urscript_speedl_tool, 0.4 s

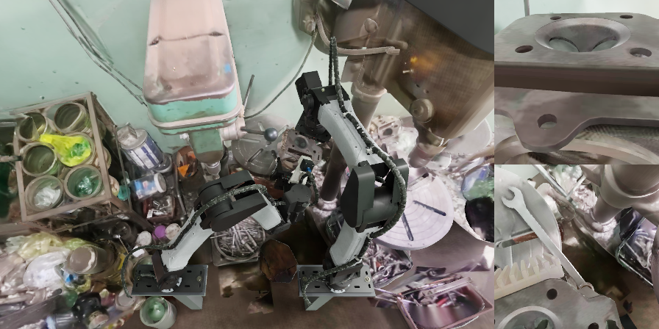R 192 667 560, 20 91 36, 87 1 -50, 35. L 124 767 523, 4 4 100, 94 33 -6, 88. Camera 817, -2 83 56, 100 3 0

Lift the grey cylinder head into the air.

speedl(in_tool([0.003, 0.044, 0.015, 0.05, -0.26, 0.67]), a=5) # right
rq_move(135) # right
speedl(in_tool([0.000, 0.000, 0.000, 0.00, 0.00, 0.00]), a=5) # left
rq_move(127) # left
